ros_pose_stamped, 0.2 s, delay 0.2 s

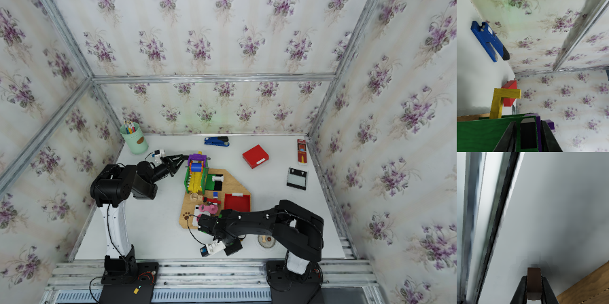R 100 -73 25, 3 -9 -100, 92 40 -1, 13. L 471 165 128, 66 -75 4, -5 1 100, 25. Camera -127 -60 887, 64 -1 -77, -1 -100 0
right_pose: {position: {x: 0.1002, y: -0.0731, z: 0.0247}, orientation: {x: 0.547, y: 0.836, z: -0.031, w: 0.039}}
right_gripper: {position: 0.0126}
left_pose: {position: {x: 0.4709, y: 0.1651, z: 0.1283}, orientation: {x: 0.653, y: 0.236, z: 0.265, w: 0.669}}
left_gripper: {position: 0.0247}

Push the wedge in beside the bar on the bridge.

right_pose: {position: {x: 0.1322, y: -0.0290, z: 0.1165}, orientation: {x: 0.619, y: 0.779, z: 0.051, w: -0.080}}
right_gripper: {position: 0.0000}
left_pose: {position: {x: 0.4465, y: 0.2039, z: 0.1323}, orientation: {x: 0.656, y: 0.248, z: 0.276, w: 0.657}}
left_gripper: {position: 0.0298}
